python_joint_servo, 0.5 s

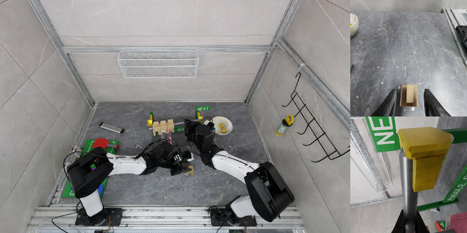R joints 31 81 39 32 8 96, 393 -99 221, 91 37 -18, -20 0 -98, 12. L joints -53 103 49 19 27 18, 213 -109 92, 7 -86 -50, -100 -7 -1, 39. Camera -128 -44 890, 64 0 -77, 0 -100 0
right.servo_j([0.541, 1.419, 0.676, 0.563, 0.144, 1.675])
right.gripper.move(0.012)
left.servo_j([-0.929, 1.798, 0.848, 0.338, 0.475, 0.323])
left.gripper.move(0.039)

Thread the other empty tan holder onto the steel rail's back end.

right.gripper.move(0.000)
left.servo_j([-0.941, 1.885, 0.866, 0.403, 0.474, 0.320])
left.gripper.move(0.040)
